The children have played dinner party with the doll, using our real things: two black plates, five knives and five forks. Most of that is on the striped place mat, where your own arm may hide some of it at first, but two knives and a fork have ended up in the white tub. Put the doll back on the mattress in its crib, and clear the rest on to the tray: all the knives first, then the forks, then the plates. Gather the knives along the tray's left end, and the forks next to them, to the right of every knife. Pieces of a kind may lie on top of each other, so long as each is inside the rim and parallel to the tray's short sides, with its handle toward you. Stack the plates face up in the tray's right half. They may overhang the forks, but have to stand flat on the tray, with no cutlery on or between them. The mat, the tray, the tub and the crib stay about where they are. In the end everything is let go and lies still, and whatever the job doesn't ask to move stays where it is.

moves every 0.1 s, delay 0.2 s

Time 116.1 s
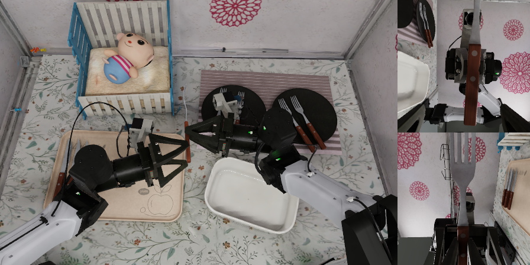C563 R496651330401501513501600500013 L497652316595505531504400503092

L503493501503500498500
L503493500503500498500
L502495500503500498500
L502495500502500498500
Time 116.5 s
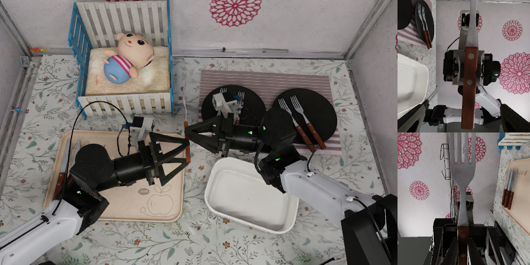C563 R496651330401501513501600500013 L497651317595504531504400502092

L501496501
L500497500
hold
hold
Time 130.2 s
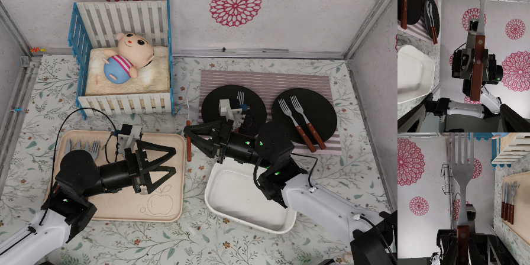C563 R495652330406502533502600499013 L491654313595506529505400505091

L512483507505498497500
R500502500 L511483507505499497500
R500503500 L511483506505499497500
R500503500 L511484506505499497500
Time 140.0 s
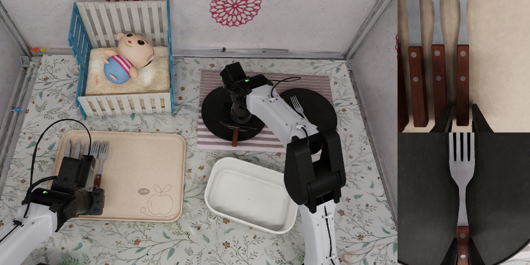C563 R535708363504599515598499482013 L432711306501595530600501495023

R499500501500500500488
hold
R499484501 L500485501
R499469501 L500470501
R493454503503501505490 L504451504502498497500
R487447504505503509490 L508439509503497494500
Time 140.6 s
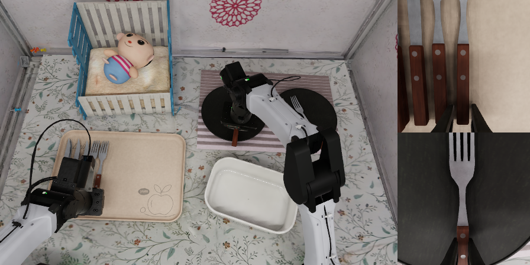C563 R535706363504599514598499482013 L432709306501595530600501495022

R478459503507505515490 L515454510503494488506
R471466505510507521490 L522474509503492482506
R466469507512508526490 L528490509503492478509
R461468511515507528490 L531491515505491475506
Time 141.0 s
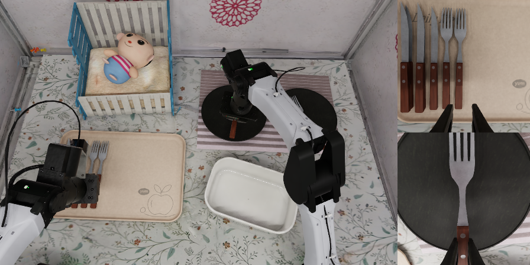C563 R532698365498599517597505478013 L434692311505592539600496498026

R457463514517507530490 L534487520508491473508
R455459514518506532490 L535484522509491471506
R453455512518504533490 L536479523510493470509
R453450511518503534490 L537476523510494469506
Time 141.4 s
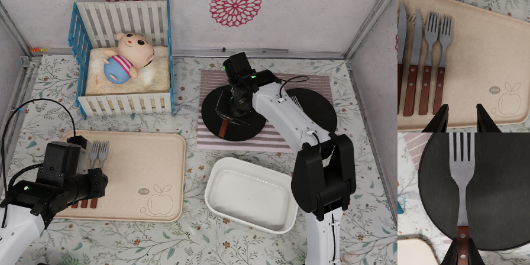C563 R525697365481595524592526469013 L441691314519588543597475507036

R454446508518501534490 L538472521510496469508
R456443504518500535490 L538470519509497469506
R458440499517498535490 L538467516509499468509
R459436495517497536490 L537464514508500468506
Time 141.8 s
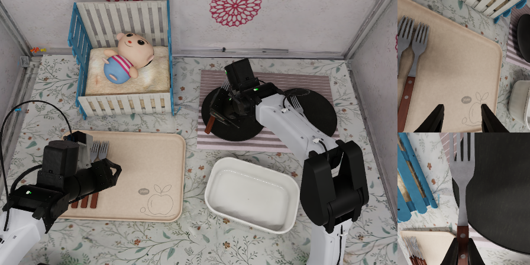C563 R516693366462586533581548467013 L448687319535579551588454512046

R461432491517495536490 L536462511507502467509
R463430486517493536490 L536459509507504467507
R466428479517491536490 L536457504506506467510
R468426473517489535490 L535455500506508468507
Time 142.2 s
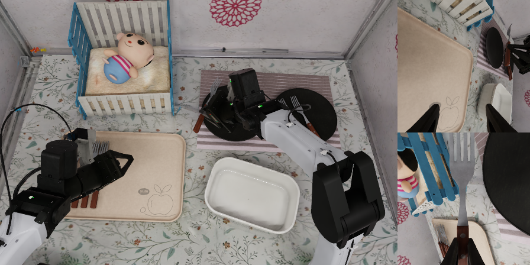C563 R507685362439568541561573470013 L458680323555561557569428511059

R472425465517487535490 L534452495505510468510
R478434474516488527490 L525461495505509477507
R482434470516487526490 L524461492505510477500
R486436465515486525490 L523462488504512478508
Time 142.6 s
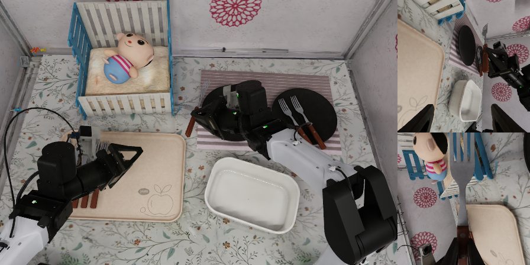C563 R500676354421547541540588476013 L466671323571542557546412508071

R489439454515484525490 L523462484503514477507
R490441456514485523490 L520464484503513480500
R491442456515485522490 L520462479503516479508
R493444454515484521490 L520460473503518478508
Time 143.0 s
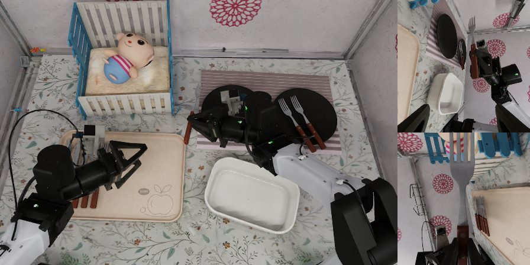C563 R498668346411529535524595482013 L471664321581527551529404505080

R496449456515485519490 L524461474503519480508
R497452461515487517490 L528463476503518482500
R498458472514490513490 L533470488504513487500
R498463479513493510490 L535481498503508492500
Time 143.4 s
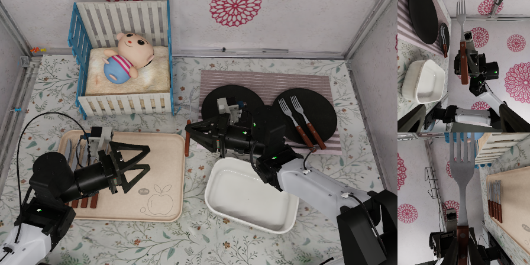C563 R496662337405516528512598487013 L475657316590513542512401505089

R499468484512495507490 L524486503503504495500
R499472485511495506490 L521483509505500496500
R500474485510496505490 L520478512507499496500
R500475486510496505490 L520479512507499496500
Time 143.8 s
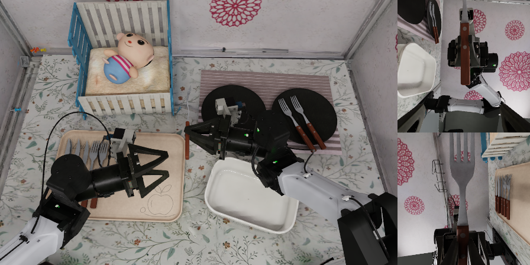C563 R496658333403508524506599490013 L486655311595507530505400507091

R500478488509497504490 L518483511506499497500
R500485493507498503490 L515484511506499497500
R500494497504499501490 L514484510506499497500
L513484509506500497500
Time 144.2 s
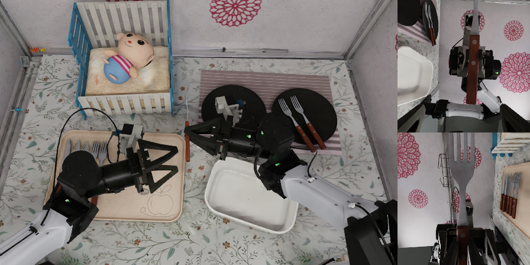C563 R496652330402503521502600497013 L492654314595506531504400505091

R500503501 L512484508506500497500
R500503501 L512484508505500497500
R500503501 L512484507505500497500
R500502501 L511485506505500497500
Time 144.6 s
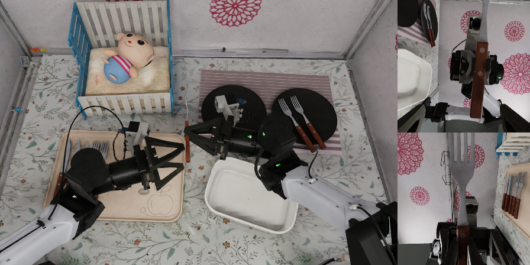C563 R495651329402501520501600499013 L495654315595506531505400505091

R500502501 L508485506505500497500
R500502501 L506486505505500497500
R500502501 L505485504505500497500
R500502501 L505485504505501497500
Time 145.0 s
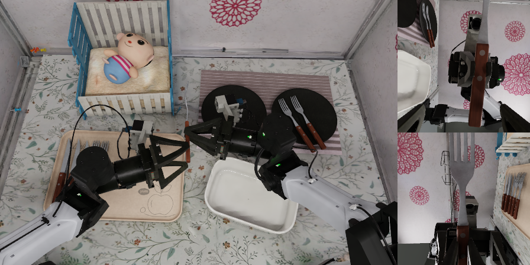C563 R496651329402502520502600500013 L497654316595506532505400505091

R500502501 L505486503505501497500
R500502501 L504486503505501497500
R500502501 L503488502504501497500
L502492501503501498500
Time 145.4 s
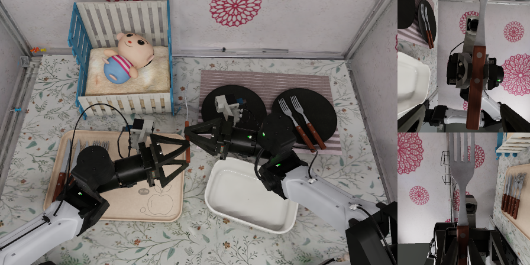C563 R496651329402502520502600500013 L497653317595505532504400503091

L502496500
hold
hold
hold
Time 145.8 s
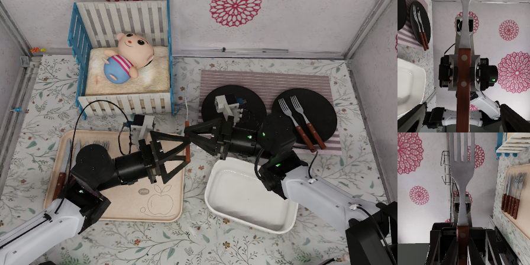C563 R496651329402502520502600500013 L498650318595502532502400500091

hold
L500501500500500500460
L500501500500500500460
L500501500500500500460
L500501500500500500460
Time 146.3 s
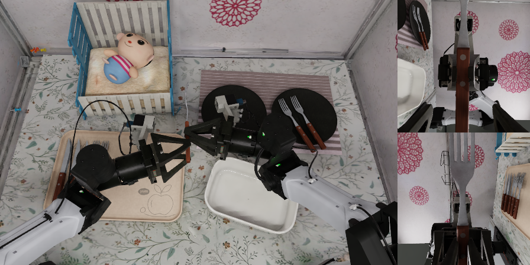C563 R496651329402502520502600500013 L498650317595501532502400500063

L499500500500500500460
L499501500499500500477
L499501500499500500487
L499500500500500500487
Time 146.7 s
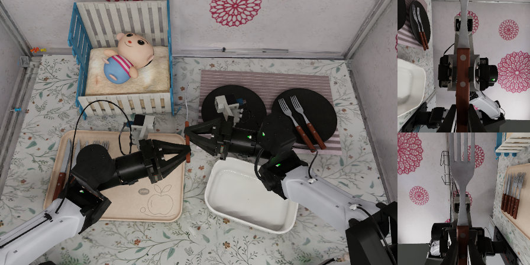C563 R496651329402502520502600500013 L498650318595501532502400500014

L500500500500500500487
R500500501499500500521 L500501500
R500500501499500500521
R500500500499500500517
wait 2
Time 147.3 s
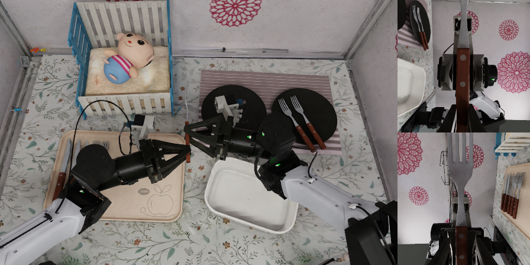C563 R495652329402502520502600500032 L498650318595501532501400500014

R500498500
R513498499 L487500496500499501490
R526498497501501500500 L475501492
R534503506503504496500 L468508495500496506490
R537505514505507493500 L468515500500494510490
R526503514507505493500 L478518502499495511490
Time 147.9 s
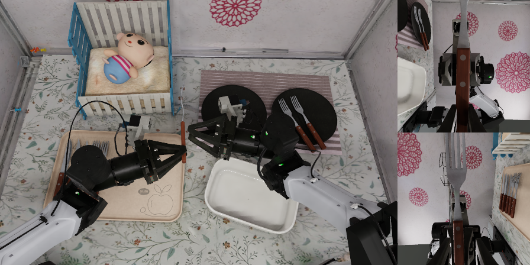C563 R498653330402503521503600498032 L496650317595501532501400500014

R520507520508506490500 L483527506498494515490
R516506527510508488500 L486532510498492517490
R513504528510508488500 L487527511499492516490
R517512533509510486500 L485523514501490517490
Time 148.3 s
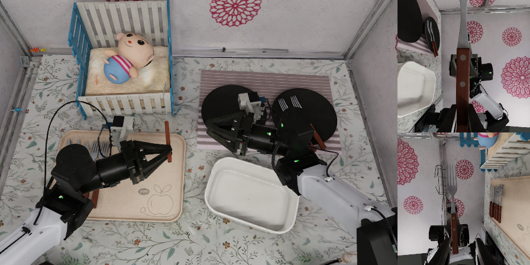C563 R509656336405510530511599500032 L487653319592510539511401500014

R520520536508511483500 L482520516502489519490
R519519532507510485500 L483517514502490517490
R522519532507510483500 L480519512502491519490
R524520532507509481500 L478521510501492521490
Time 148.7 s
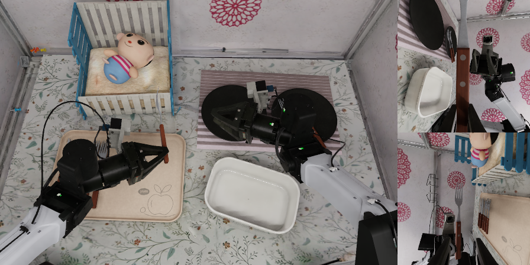C563 R513658346410519539523597507032 L485661322586524545526403503014

R521517528506508483500 L480518508501493519490
R525519527506507481500 L478518505501494520490
R528523525505507479500 L476521503501494522490
R525519522505505482500 L478517502500495519490
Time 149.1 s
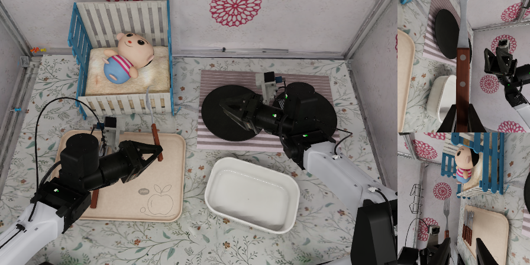C563 R520663355418530548538592509032 L480667325578538550542409504014

R529521521504505480500 L475517501500496521490
R531523520503504477500 L472518499500497523490
R526518516503503481500 L476514498500497520490
R530520514502501479500 L474516495499498521490
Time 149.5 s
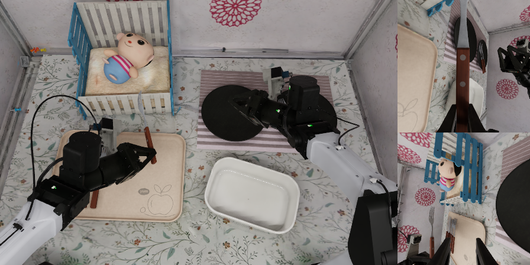C563 R528669361427542554554583509032 L475672325568551552557418507014

R534523512501501477500 L471517493498499523490
R528519511500500481500 L476512494499499519490
R531520508499499479500 L473512491498500521490
R534523506498498477500 L469514488497502524490
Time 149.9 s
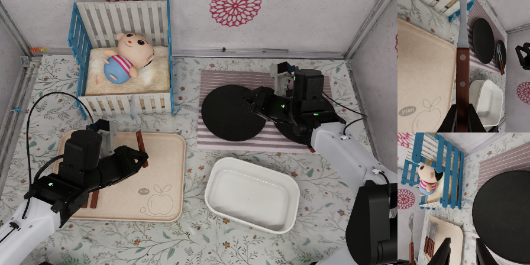C563 R535673366436552556568573509032 L470677325559562552569428508014

R527518504499498481500 L474510490497501520490
R532519502497497480500 L471510487496502521490
R536521500496495477500 L468512483495503523490
R541521499494493475500 L463513480493505526490
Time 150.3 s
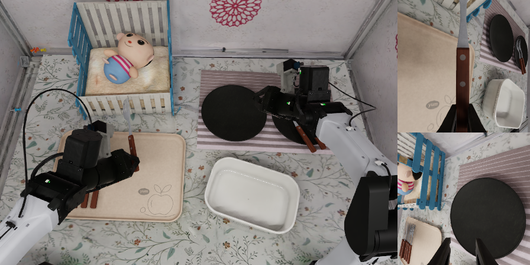C563 R545679369448565556581558509032 L464681323546574550582443508014

R546524495493492473500 L460512477493506528490
R546524489490490473500 L459510474492507528490
R545524485489488474500 L458509471490508529490
R544521481487486475496 L458507469489509528490
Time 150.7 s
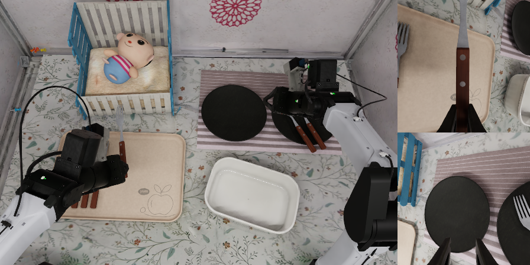C563 R557683370462577551592538511032 L456684319532584544592462506014

R544520478486485476500 L458505469489509528490
R542517475484484478500 L461511470489508525490
R540516473483483479500 L465516472490507523490
R536514472484484482500 L473524478492505517490
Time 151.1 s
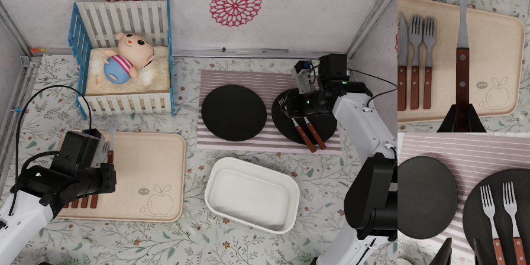C563 R570688367476589540597518519029 L447686313515592536599484500014

R531513473485486484500 L480533482494503512490
R524511476487488487500 L485538485495502508490
R519509481489490490500 L489536491497501506490
R512506486492493493500 L492531496499500504490
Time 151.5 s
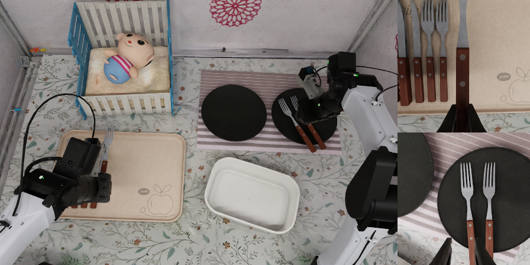C563 R581691362488596526595504530029 L441693309505595530600497495014

R508504489494496496500 L493527498499500504490
R505503492495498498500 L493521498499500504490
R503503494496499499500 L493518497499500504490
R503503495496499499500 L492516495499500504490
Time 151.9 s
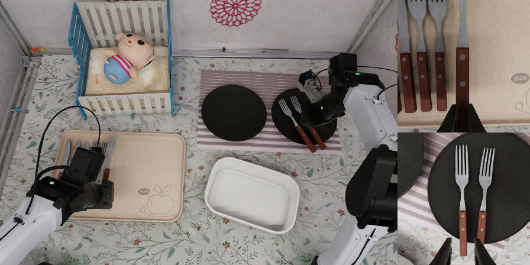C563 R584692359493598521593499536029 L441702308504596529600498494014

R503503495497499500500 L492516493498500504490
R502503496 L492514493498500504490
R501502497 L492514493498499504490
R500501498 L491514492497499504490
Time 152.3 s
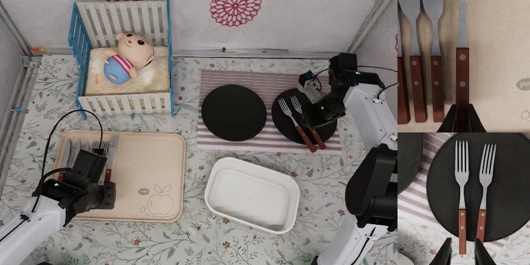C563 R584692359493598519593499537029 L441706309504595530600498494014

L491515491497499504490
L491513491497499504490
L491510491497499504490
L491507491497499504490
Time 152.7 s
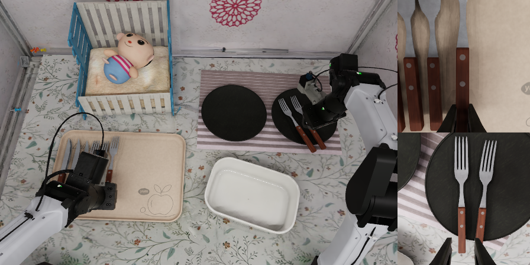C563 R585692358493598518593500537029 L441709309504595531600497494014

L491507491496499505490
L491507490496499505490
L491507489496499505490
L492506490496500504490
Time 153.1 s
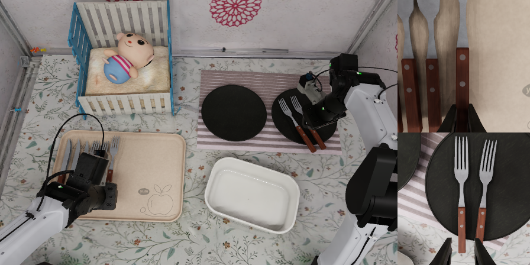C563 R585692358493598518593500537029 L441709310504595532600498494014

L494504491497500503490
L496502494
L498501496
hold
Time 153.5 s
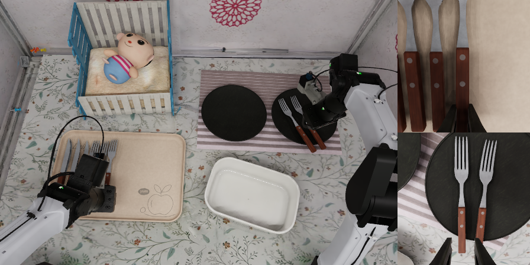C563 R585692358493598518593500537029 L439711308501596529600501495014

hold
hold
hold
hold
hold
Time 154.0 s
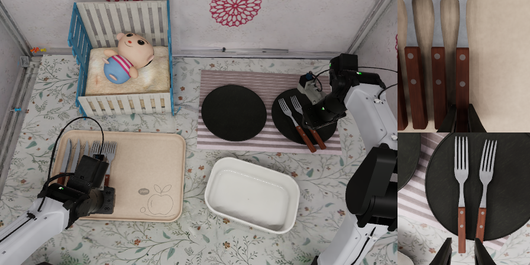C563 R585692358493598518593500537029 L438711307500596528600502495014

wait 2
L500500501500500500514
L500500501500500500508
L501500501500500500506
hold
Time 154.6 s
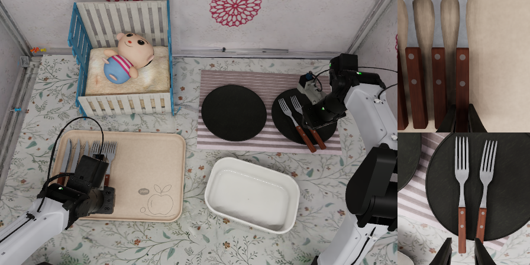C563 R585692358493598518593500537029 L439711307500596529600502495019

hold
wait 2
R499515500 L500488501
R499527500 L500478501
R499533499 L500473502
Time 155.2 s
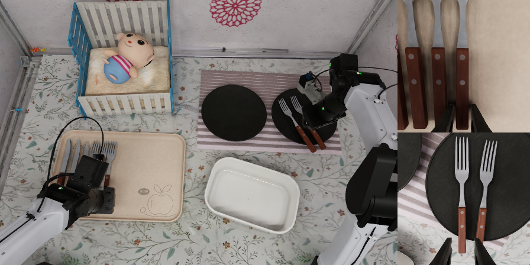C563 R585692358493598518593500537029 L439711307500596529600502495022

R499532501 L501470502
R500526505 L500474498
R500522505 L499478496
R500518504 L499480496
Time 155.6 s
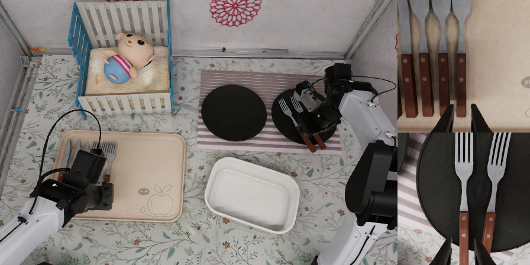C563 R584701357493598516593501537029 L439704308501595530600501495022

R500516503 L499483497
R499512502 L499485497
R499509502 L499486498
R499507500 L500486499
